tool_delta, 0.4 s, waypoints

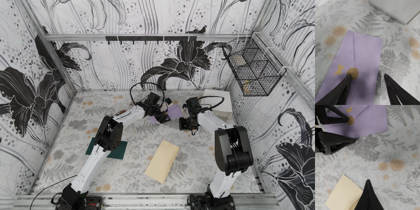R 145 801 500, -24 93 29, 97 22 12, 0. L 50 858 624, 63 74 26, 48 -10 -87, 70. Camera 878, 0 77 64, 100 0 0

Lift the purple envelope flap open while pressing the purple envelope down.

R506495504503503498501 L525486492507509505501
